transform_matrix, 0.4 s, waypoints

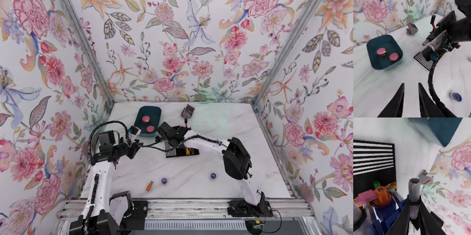R 374 58 133, 72 -9 -68, 68 22 70, 17. L 270 258 186, 64 -51 -57, -62 -78 0, 28. Camera -124 71 882, 63 -1 -77, 0 -100 1
right matrix: -0.086 0.683 0.725 0.374 0.972 0.216 -0.089 0.058 -0.218 0.697 -0.683 0.133; gripper: 0.017
left matrix: 0.449 -0.625 0.639 0.270 -0.356 -0.781 -0.513 0.258 0.820 0.003 -0.573 0.186; gripper: 0.028

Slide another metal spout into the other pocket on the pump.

right matrix: -0.085 0.684 0.724 0.376 0.973 0.214 -0.088 0.056 -0.215 0.697 -0.684 0.127; gripper: 0.011
left matrix: 0.448 -0.625 0.640 0.270 -0.351 -0.781 -0.517 0.258 0.823 0.007 -0.568 0.185; gripper: 0.029
